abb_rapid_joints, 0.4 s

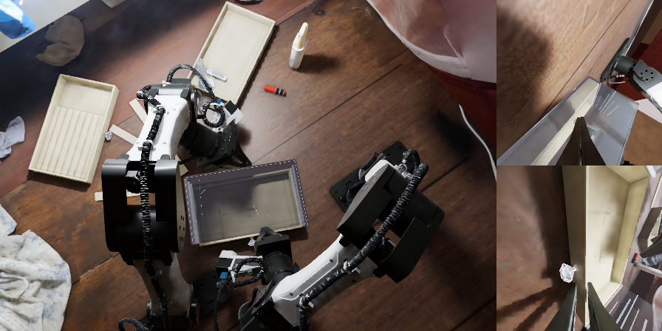R joints 103 113 68 -68 33 44, 29 21 29, 60 -19 -78, 71 -33 63, 15. L joints -35 122 80 -74 49 13, 176 -27 55, -66 -46 -59, -26 -59 76, 0. Camera 46 56 856, 15 -10 -98, -56 -83 0
T_ROB_R: MoveAbsJ [103.0,113.4,68.4,-67.6,32.6,43.6], vmax, fine, tool0;
T_ROB_R: g_MoveTo 15.5;
T_ROB_L: MoveAbsJ [-35.0,122.2,80.0,-73.5,49.4,12.7], vmax, fine, tool0;
T_ROB_L: g_MoveTo 0.0;

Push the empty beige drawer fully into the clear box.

T_ROB_R: MoveAbsJ [102.7,114.2,68.9,-70.4,34.5,44.2], vmax, fine, tool0;
T_ROB_R: g_MoveTo 15.8;
